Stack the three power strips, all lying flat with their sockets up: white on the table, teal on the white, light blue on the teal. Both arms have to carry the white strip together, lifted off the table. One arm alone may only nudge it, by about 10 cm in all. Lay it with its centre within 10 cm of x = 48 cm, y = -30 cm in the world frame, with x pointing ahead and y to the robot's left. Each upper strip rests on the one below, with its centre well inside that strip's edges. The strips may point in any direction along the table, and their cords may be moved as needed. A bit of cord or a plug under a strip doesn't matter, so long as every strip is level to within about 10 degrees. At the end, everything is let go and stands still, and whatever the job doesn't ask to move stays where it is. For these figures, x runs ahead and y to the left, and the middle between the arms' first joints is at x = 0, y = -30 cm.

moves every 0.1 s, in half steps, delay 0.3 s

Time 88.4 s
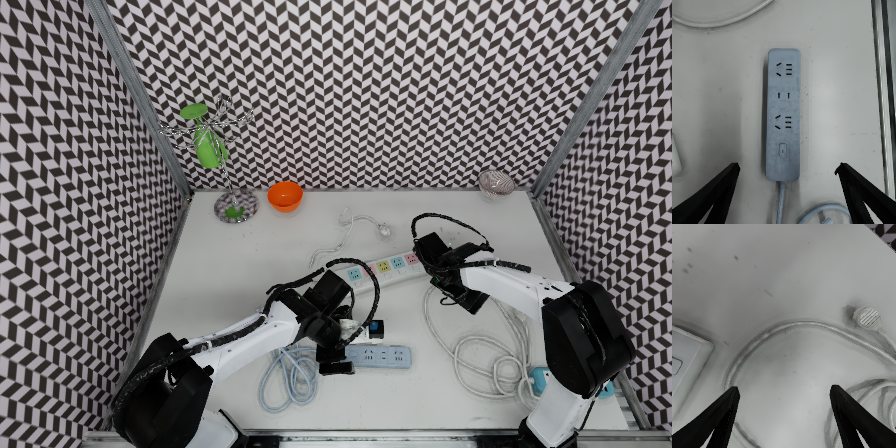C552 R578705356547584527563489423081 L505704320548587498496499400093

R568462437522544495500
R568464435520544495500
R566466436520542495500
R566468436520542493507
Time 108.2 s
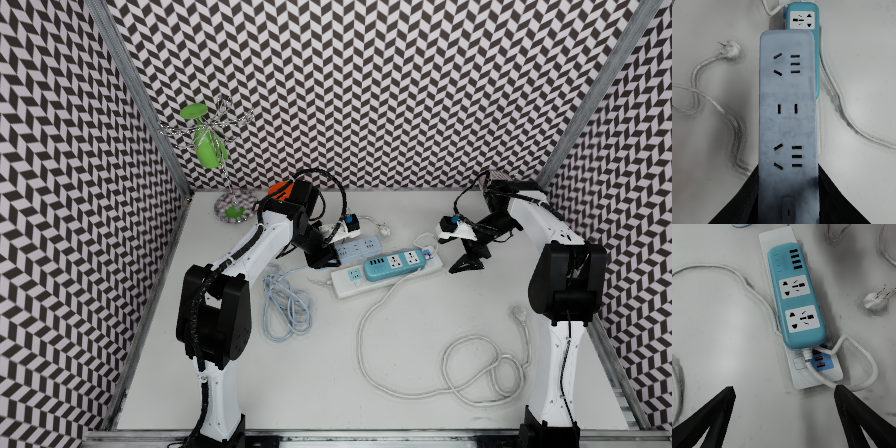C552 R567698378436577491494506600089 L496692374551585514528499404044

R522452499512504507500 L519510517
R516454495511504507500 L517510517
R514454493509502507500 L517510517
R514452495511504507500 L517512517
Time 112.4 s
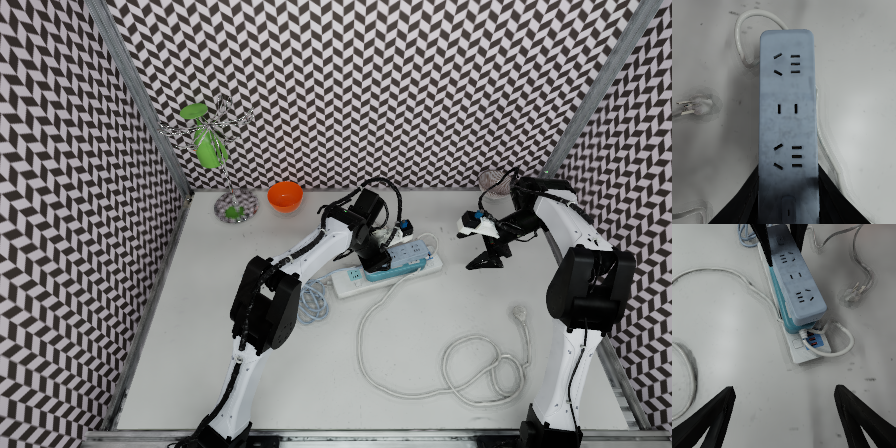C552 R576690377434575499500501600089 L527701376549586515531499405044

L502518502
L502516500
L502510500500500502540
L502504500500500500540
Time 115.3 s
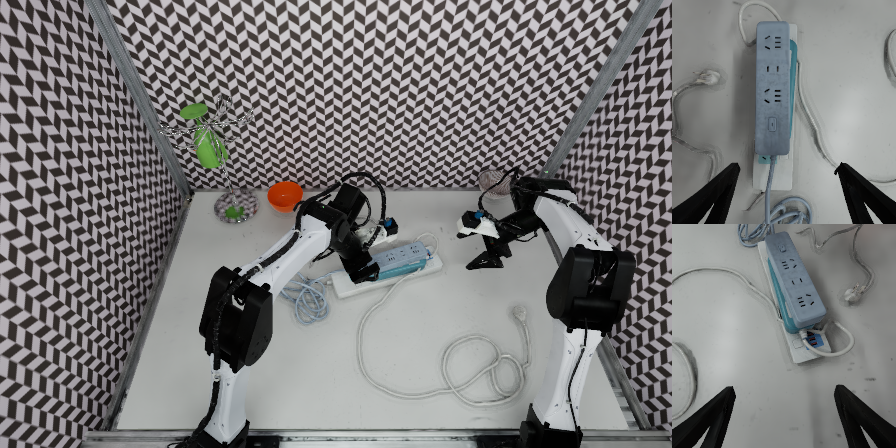C552 R576690377434575499500501600089 L515689368546588514532498405093

L488468499506502494500
L492472499504502496500
L492472499504502496500
L494470500506502496500
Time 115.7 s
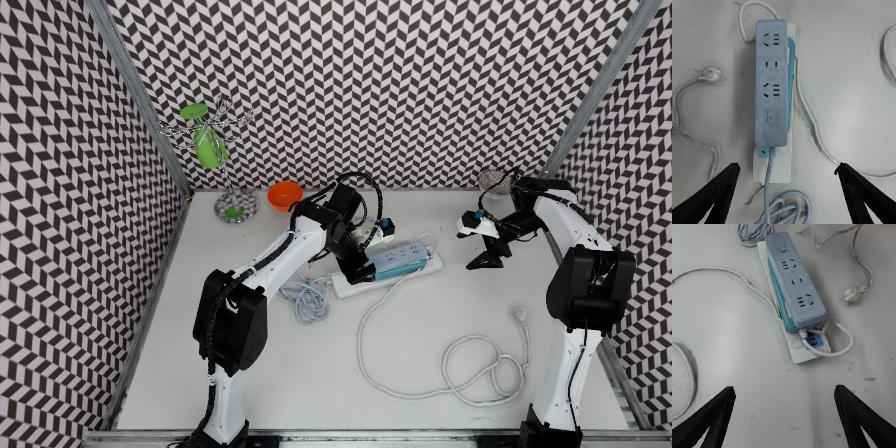C552 R576690377434575500500501600089 L513688367547587514532498405093

L494470500506502496500
L494472500506502496500
L496478500
L498490500
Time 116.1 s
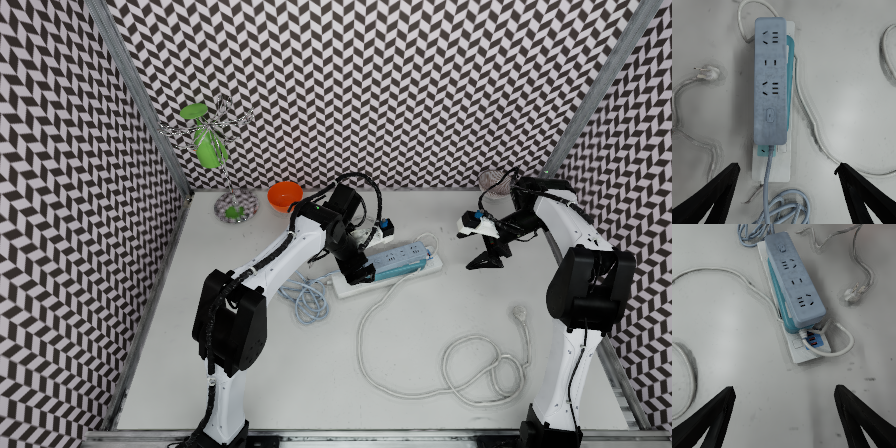C552 R576690377434575500500501600089 L513688366547587514532498405093

hold
hold
hold
hold
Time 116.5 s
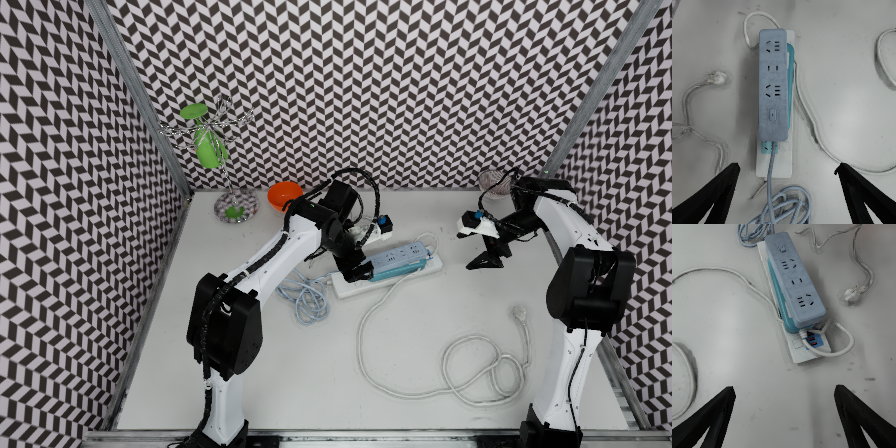C552 R576690377434575500500501600089 L512684366548586515531500405093

hold
hold
hold
hold
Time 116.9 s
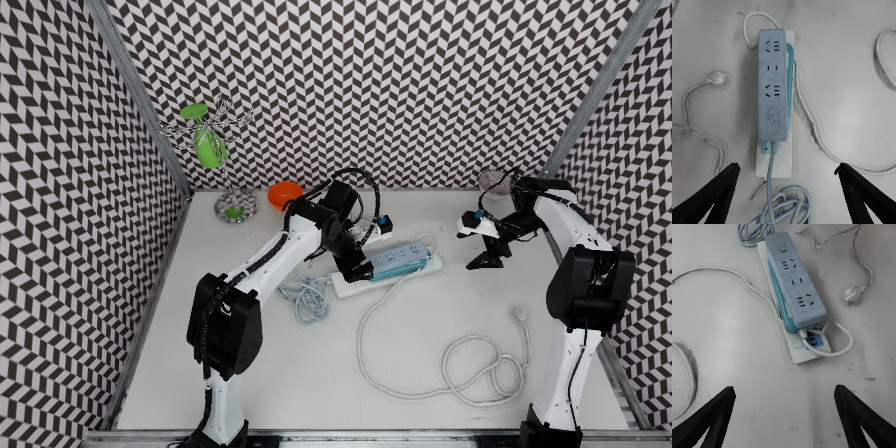C552 R576690377434575499500501600089 L512684366549586515531500405093

hold
hold
hold
hold
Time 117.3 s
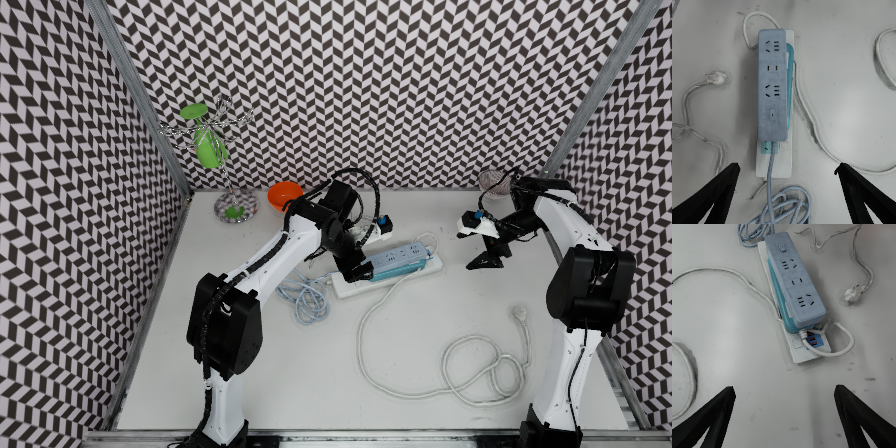C552 R576690377434575499500501600089 L512684366549586515531500405093

hold
hold
hold
hold
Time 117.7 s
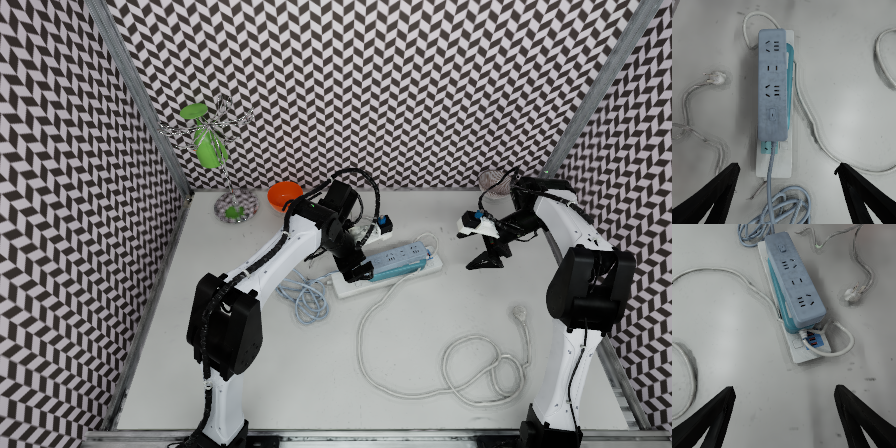C552 R576690377434575499500501600089 L512684366549586515531500405093

done
